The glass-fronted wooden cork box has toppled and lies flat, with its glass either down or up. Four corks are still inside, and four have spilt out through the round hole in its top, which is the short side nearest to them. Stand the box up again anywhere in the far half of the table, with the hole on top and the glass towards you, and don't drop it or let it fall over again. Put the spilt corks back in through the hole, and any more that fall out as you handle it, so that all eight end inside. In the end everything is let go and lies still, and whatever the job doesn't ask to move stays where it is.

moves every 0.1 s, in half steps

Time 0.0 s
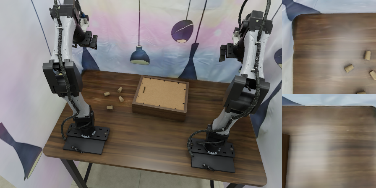C547 R599644434505590544599501487093 L434641454508588546599499485093

L514516496503502493500
L529532494504502487500
L559556487513506464490
L581562488523508440490
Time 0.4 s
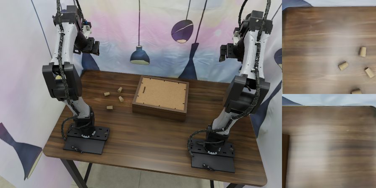C547 R599644434505590544599501487093 L438650451516589544598491484086

L601572487529508421482
L615570495531506408487
L621568500526504405483
L624564502520504404489
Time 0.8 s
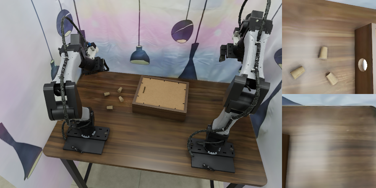C547 R599644434505590544599501487093 L453671445548574548587454484064

L623558500510504407486
L623554496503508409491
L617548497489514411495
L611542496479520414500
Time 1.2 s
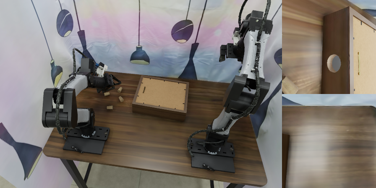C547 R599644434505590544599501487093 L471689440575553540561421490053

L597524502479526426500
L585518501481532438500
L564494509495526454500
L552478512509522464500
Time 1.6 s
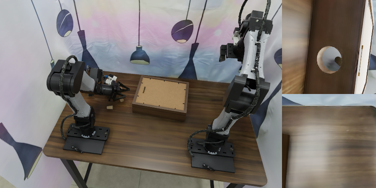C547 R599644434505590544599501487093 L482700438590538523539408503053

L534470509515514476500
L521472505514510484500
L510474501510508488500
L508482497507506491500
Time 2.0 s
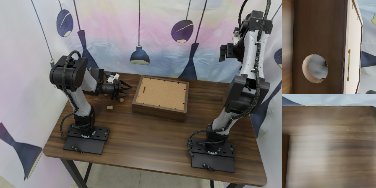C547 R599644434505590544599501487093 L485698440592532522533406497053

L507486493503506493500
L507490493503506493500
L505494491501506496500
L503496493
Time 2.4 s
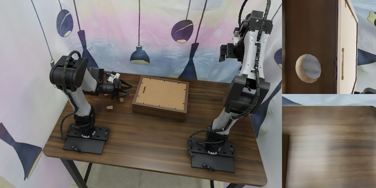C547 R599644434505590544599501487093 L486696440594529520530405495053

L501498496
hold
hold
hold
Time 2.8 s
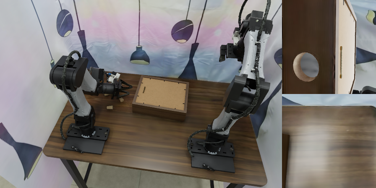C547 R599644434505590544599501487093 L486696439594528520530405495053

L515508508500500498500
L529512518499500496500
L540514524
L539506533503494495500
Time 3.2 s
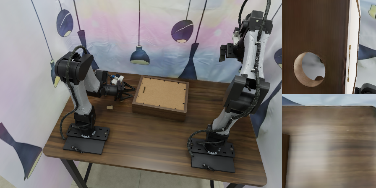C547 R599644434505590544599501487093 L491700438595528514528404498053

L538494539507490495500
L536490541510488497500
L535488543510488497500
L537486543510490499500
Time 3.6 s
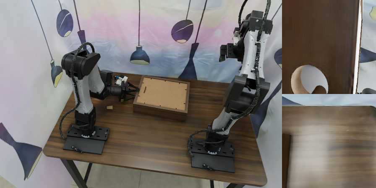C547 R599644434505590544599501487093 L496702440595528515528404499053

L538488537510492497500
L535488533510492497500
L524488527508492497500
L513488522506494497500
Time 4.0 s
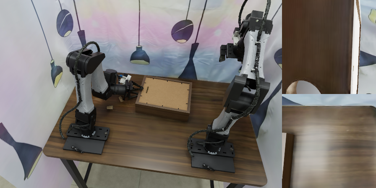C547 R599644434505590544599501487093 L501701442595527516527404497053

L505492519504494499500
L503494518504494499500
L503494518504494499500
L503494518504494499500
L501496518504494499500
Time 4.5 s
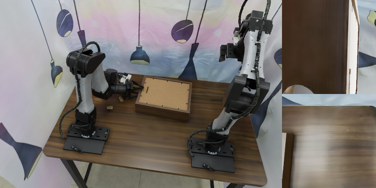C547 R599644434505590544599501487093 L501700443595526518527404496053

L500496512
L499498508
hold
hold
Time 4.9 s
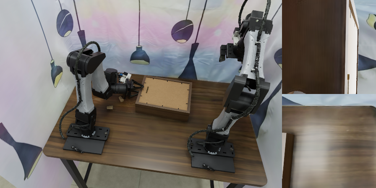C547 R599644434505590544599501487093 L501700444595526520527404496053

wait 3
L506500499
L512498498
L516498500
L518500499
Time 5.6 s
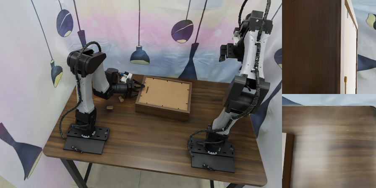C547 R599644434505590544599501487093 L503700444595525519527404495053

L516500502
L516500502
L512500500
L506502499
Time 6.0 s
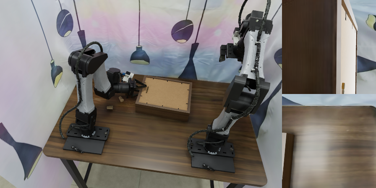C547 R599644434505590544599501487093 L505700445595526520527404495053

L504502497
L504502497
L504502497
L504502497
L504500497
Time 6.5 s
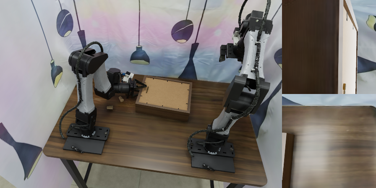C547 R599644434505590544599501487093 L505700445594526520527404496053

L503500495
L501500496
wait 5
L504486499504504497486
L507470503509506495486
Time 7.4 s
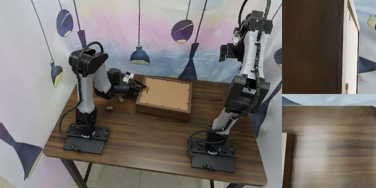C547 R599644434505590544599501487093 L505701444594527520528404497043

L513440506517506491490
L520408511522506487500
L527382508524506484495
L532362509523506480500
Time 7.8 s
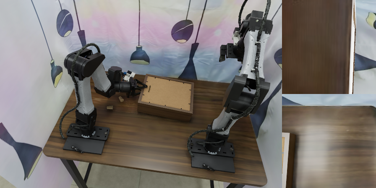C547 R599644434505590544599501487093 L507695443595527518528404497036

L536358509521504481492
L536360509519500481494
L540368508519498493468
L542372510519496505470
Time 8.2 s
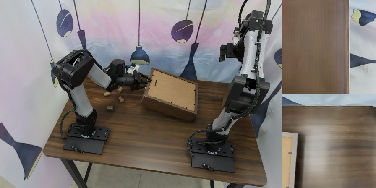C547 R599644434505590544599501487093 L513683442595526517527404493028

L542362512523496517472
L540348510524496525472
L512342514525496533472
L483340519528494540490
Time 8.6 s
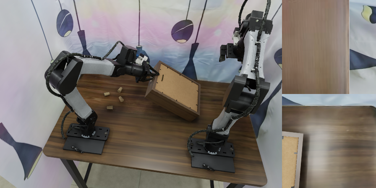C547 R599644434505590544599501487093 L520670441588545516547413489028

L454346519529496544490
L438354521529494546490
L431360514529492548490
L434366508529492546490
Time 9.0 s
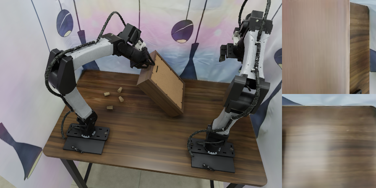C547 R599644434505590544599501487093 L511656443568570522574434486028

L443362509531484542490
L447354508534478537490
L450362516533474533490
L447372526533470530490
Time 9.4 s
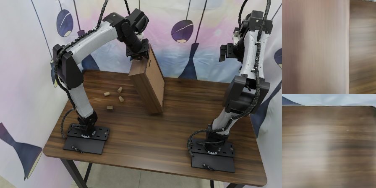C547 R599644434505590544599501487093 L504645442541586530591462486028

L449404536528468526490
L449436536524468527490
L452464531519472521490
L457476527515478516490
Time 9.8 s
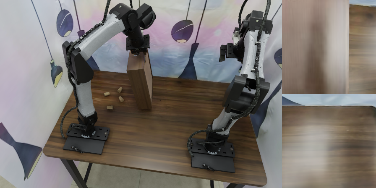C547 R599644434505590544599501487093 L500644444521592534598480494028

L467480523515484506490
L478478526518488497490
L484480527521490493490
L485484524521490491490
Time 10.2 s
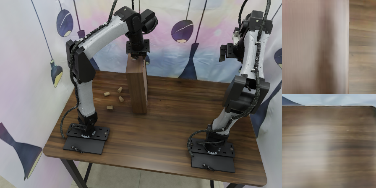C547 R599644434505590544599501487093 L499649444514594531599487496028

L483482519518492495490
L500500500500500500490
hold
hold
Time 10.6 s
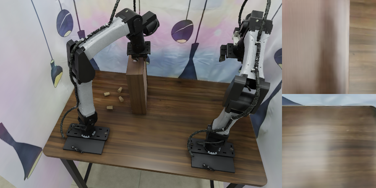C547 R599644434505590544599501487093 L499650443513594531599488494028

L497498507
L497496507
L499496506
R478494499 L499496504502498500520
R453490497503500504500 L499496504502498500520
R410468495508504511500 L514494498502498500518
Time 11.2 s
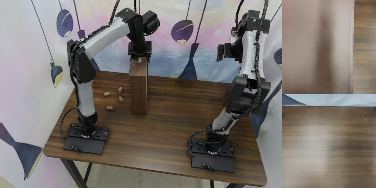C547 R594644435503590544599502489093 L502649443517594530599484494045

R383448489513508518500 L521498491503498506500
R364428484520514525500 L512486486509498503500
R362420480523520533500 L498474484512496498500
R364428480523524535500 L477458481513494494500
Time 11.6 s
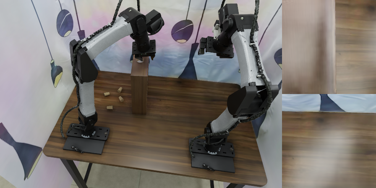C547 R570634434491585552599515494093 L506648442520593532598481493046

R366436484522526537500 L461442480514490488500
R365448488523526535500 L420436476518474471500
R364452496527526532500 L385440473522458456500
R365466502528526528500 L348466468517434451500
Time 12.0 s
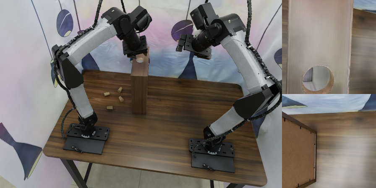C547 R543629429478578559595530496093 L495639438530586542594465503046

R364480510530526522500 L336480474512414448500
R365506514528524510500 L343520475494404456500
R365530516526520500500 L351558476475398465500
R374550513523516478500 L371604473449400471500
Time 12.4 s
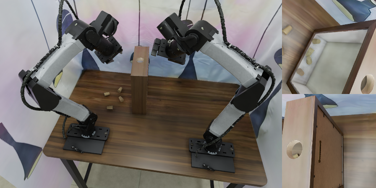C547 R518632427477572565595532498093 L470639435527578556570444544046

R384558511521512463500 L391638460431406472500
R404554508517510453500 L423666447414418468500
R426542507515510449500 L454676438407426459500
R462520504512510460500 L489676437406438451500
